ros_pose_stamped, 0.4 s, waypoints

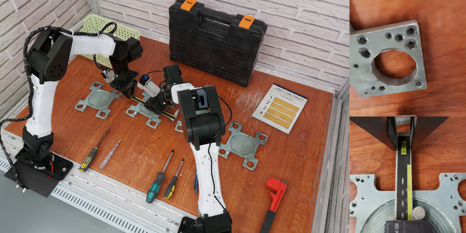R 367 86 21, 8 69 -72, 99 -13 -1, 37. L 376 186 18, -2 -13 -99, 99 -13 0, 16. Camera -236 -295 882, 55 25 -80, 42 -91 0
right_pose: {position: {x: 0.3666, y: 0.0856, z: 0.0212}, orientation: {x: -0.700, y: -0.609, z: -0.278, w: 0.249}}
right_gripper: {position: 0.0366}
left_pose: {position: {x: 0.3763, y: 0.1861, z: 0.0176}, orientation: {x: 0.750, y: 0.658, z: -0.050, w: 0.044}}
left_gripper: {position: 0.0157}

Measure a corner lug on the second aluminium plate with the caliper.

right_pose: {position: {x: 0.3660, y: 0.0860, z: 0.0205}, orientation: {x: -0.698, y: -0.609, z: -0.280, w: 0.251}}
right_gripper: {position: 0.0558}
left_pose: {position: {x: 0.3760, y: 0.1858, z: 0.0190}, orientation: {x: 0.750, y: 0.658, z: -0.051, w: 0.041}}
left_gripper: {position: 0.0358}
